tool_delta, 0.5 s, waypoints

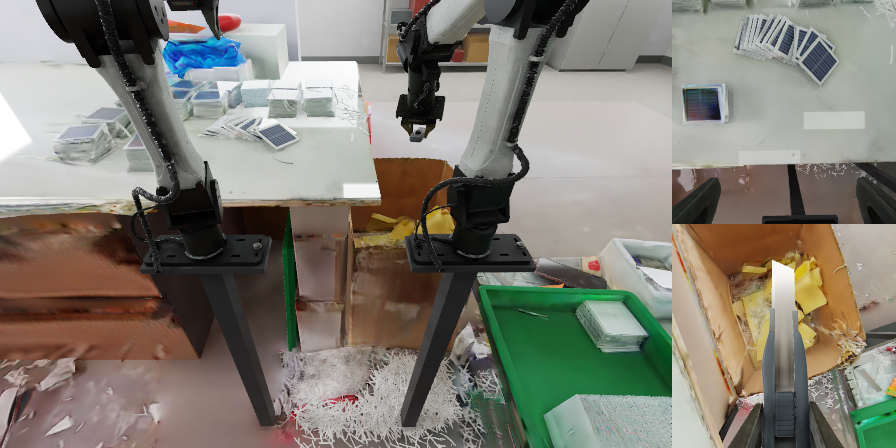R 204 346 766, 17 91 37, 95 -6 -30, 31. L -269 115 688, 2 89 45, 100 -2 -1, 94. Camera 1205, 0 64 77, 100 0 0

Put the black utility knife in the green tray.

R496644511497507518495
